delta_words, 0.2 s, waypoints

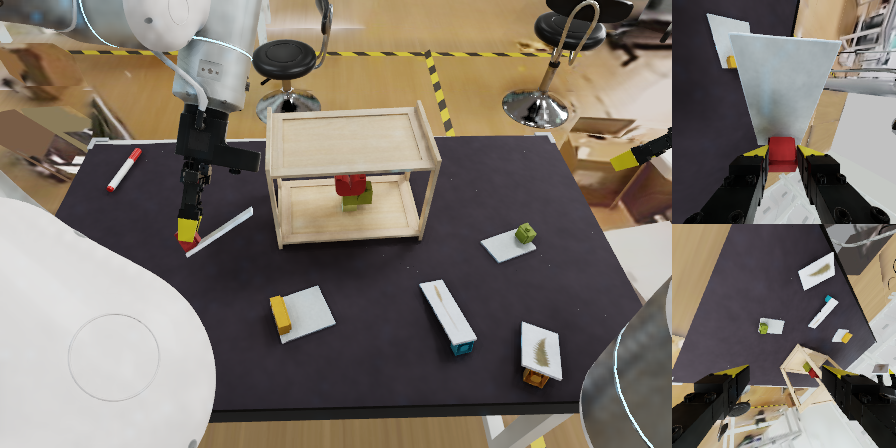R 472 468 518, -56 81 18, -72 -37 -59, 86. L -213 504 400, -19 70 -69, 22 -65 -72, 31. Camera 740, 0 77 64, 100 0 0

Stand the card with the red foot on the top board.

R right 0 tipaway 0 open 1 L right 35 up 32 away 55 tipnear 3 cw 11 tipright 16 close 31
